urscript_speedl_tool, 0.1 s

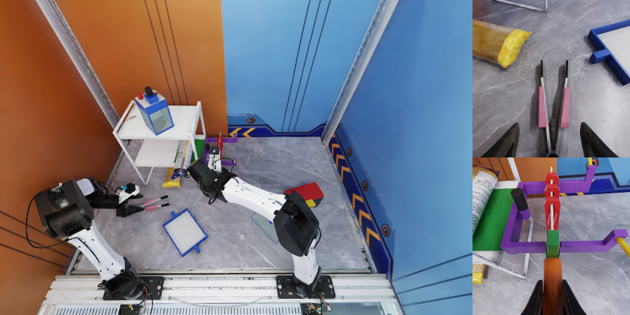R -84 685 511, 0 57 82, 100 4 -3, 18. L -427 832 441, 73 62 28, 34 1 -94, 62. Camera 879, 0 76 64, 100 1 0

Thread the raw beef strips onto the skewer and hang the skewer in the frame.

speedl(in_tool([-0.001, 0.005, 0.003, 0.01, 0.02, 0.02]), a=5) # right
rq_move(255) # right
speedl(in_tool([-0.003, 0.002, 0.004, -0.04, 0.04, -0.01]), a=5) # left
rq_move(91) # left
